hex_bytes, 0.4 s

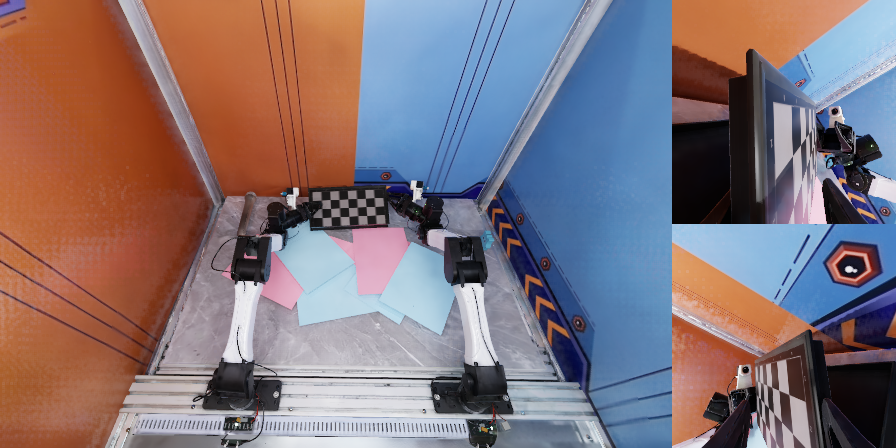R 213 764 802, -77 -5 64, 30 85 43, 50. L -73 795 782, 83 -2 56, 31 -82 -49, 53. Camera 873, 0 76 65, 100 0 0

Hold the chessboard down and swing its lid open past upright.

86C89B7CA7EB7BA8467657EE8568047907C58AF876
